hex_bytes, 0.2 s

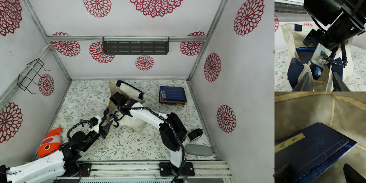R -82 724 495, -8 72 68, -64 -57 52, 90. L -168 673 343, 58 3 81, 81 0 -58, 42. Camera 881, 0 77 64, 100 0 0

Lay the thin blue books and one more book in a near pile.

7A37D97F787F70B87303B80080080080080B809FFF
